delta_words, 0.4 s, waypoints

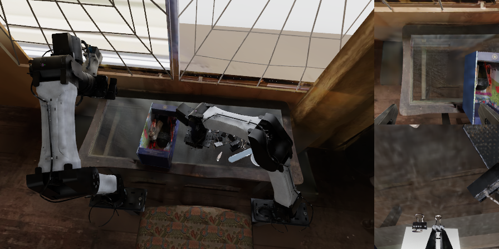R 57 840 372, 0 100 -2, 96 -1 -27, 7. L -274 557 444, 3 88 48, 100 2 -9, 95. Camera 867, 1 87 50, 100 -2 0

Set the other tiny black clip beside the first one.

R down 3 away 2 tipaway 0 close 5 L right 0
